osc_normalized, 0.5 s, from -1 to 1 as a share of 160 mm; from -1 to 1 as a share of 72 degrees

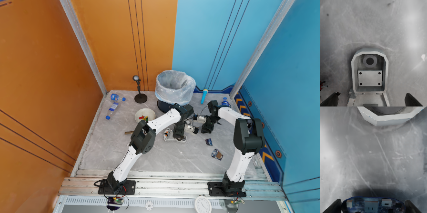R 378 -247 28, 8 18 -98, 94 -35 1, 72. L 303 -65 67, -6 -17 -98, -97 26 2, 80. Camera -119 75 865, 64 0 -77, 1 -100 1

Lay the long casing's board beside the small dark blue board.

[-0.001, -0.001, -0.003, 0.000, 0.000, 0.001, -0.40, -0.001, -0.006, -0.001, -0.001, -0.001, 0.000, -0.71]
